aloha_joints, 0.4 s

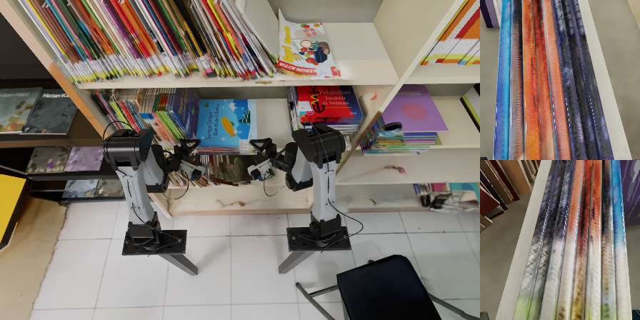R joints 17 125 25 86 -36 -96, 346 -73 29, 58 79 -19, 14 13 98, 91. L joints -1 122 22 83 48 101, 350 151 30, 63 -75 -20, -16 13 -98, 92. Camera -199 -5 896, 50 -1 -87, -2 -100 0
[-0.013, 2.132, 0.377, 1.445, 0.841, 1.766, 0.99, 0.290, 2.176, 0.435, 1.498, -0.632, -1.682, 0.99]

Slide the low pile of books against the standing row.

[0.118, 1.751, 0.257, 1.048, 0.895, 1.861, 1.00, 0.203, 1.792, 0.268, 1.181, -0.643, -1.705, 1.00]
